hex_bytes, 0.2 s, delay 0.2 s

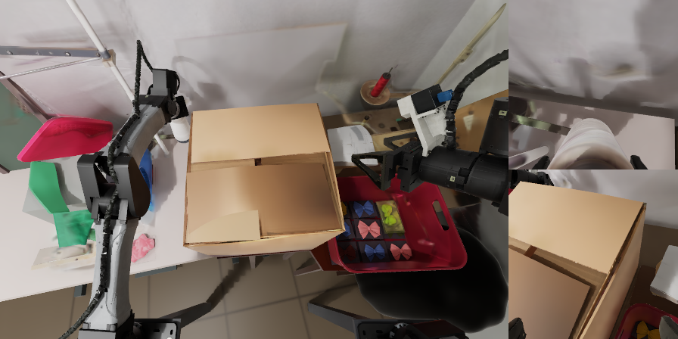R 223 362 223, -52 58 62, 83 21 51, 93. L -286 627 554, -23 75 62, 94 1 34, 53. Camera 850, 0 89 45, 100 0 0

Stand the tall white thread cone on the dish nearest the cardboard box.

80080080080080080000B7DA802832800800800DD6
